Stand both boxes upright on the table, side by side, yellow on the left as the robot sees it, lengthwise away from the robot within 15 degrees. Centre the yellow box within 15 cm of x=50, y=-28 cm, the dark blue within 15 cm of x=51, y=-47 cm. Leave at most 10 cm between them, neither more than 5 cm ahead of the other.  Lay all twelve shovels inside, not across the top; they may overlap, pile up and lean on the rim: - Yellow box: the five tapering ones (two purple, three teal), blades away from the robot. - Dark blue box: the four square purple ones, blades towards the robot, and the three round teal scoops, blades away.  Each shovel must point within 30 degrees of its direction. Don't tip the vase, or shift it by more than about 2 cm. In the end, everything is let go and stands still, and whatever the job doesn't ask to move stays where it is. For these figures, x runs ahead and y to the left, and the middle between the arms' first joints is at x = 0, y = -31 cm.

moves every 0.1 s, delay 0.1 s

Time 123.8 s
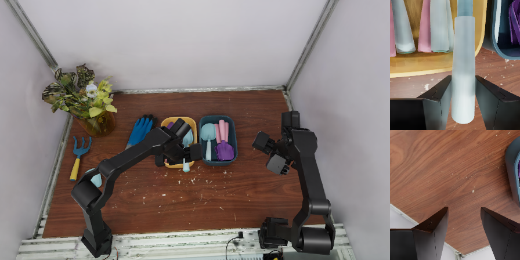C557 R576702348502595530413487548035 L496719351535593510594465500019

L558496533501501493490
L547499527500501495490
L537499522500501496490
L523502514
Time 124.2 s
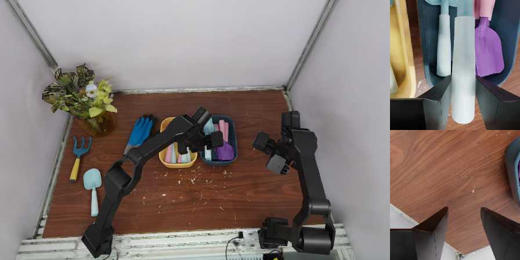C557 R576702348502595530413487548035 L517719364543590510590457499019

L514504508
L506502503
L502500501
hold
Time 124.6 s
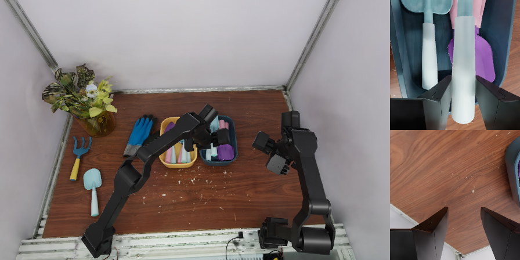C557 R576702348502595530413487548035 L522720367544589509590456498019

hold
L501507501498500499490
L501515501496500498490
L501523500496500498490
L501527500497500499490
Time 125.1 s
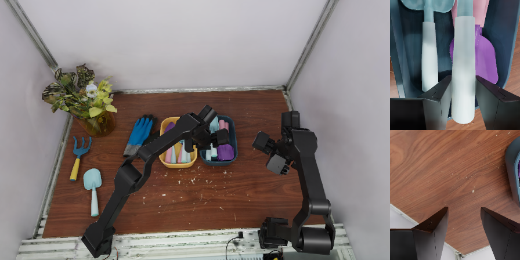C557 R576702348502595530413487548035 L522724367545589507589455499019

L501520500
L501512500
L500504500500500500519
L500502500500500500519
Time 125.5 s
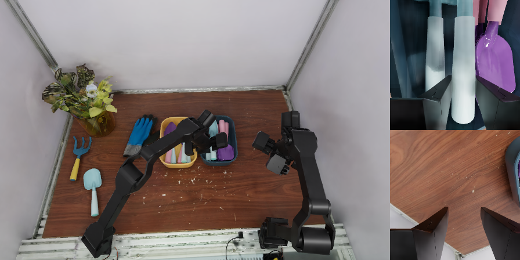C557 R576702348502595530413487548035 L522731367546589505589454500020

L500501500500500500518
hold
hold
hold
